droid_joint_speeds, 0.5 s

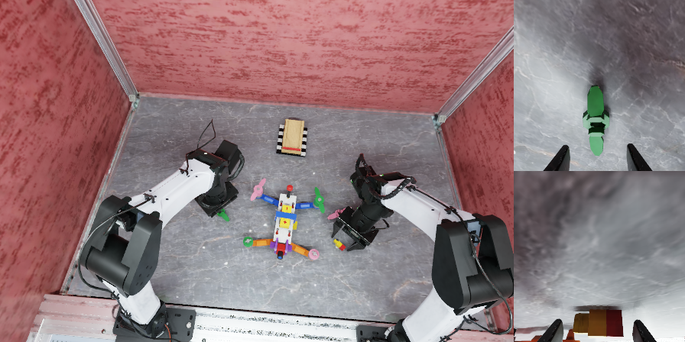R joints 15 110 67 -62 -20 51, 245 -182 23, -32 27 -91, -63 -78 0, 52. L joints -22 106 74 -57 0 -68, 310 180 51, 0 1 -100, 72 -69 0, 44. Camera 25 54 827, 47 3 -88, 8 -100 1

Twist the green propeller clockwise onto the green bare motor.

[0.00, 0.00, 0.00, 0.00, 0.00, 0.00, 0.45, 0.00, 0.00, 0.00, 0.00, 0.00, 0.00, 0.55]
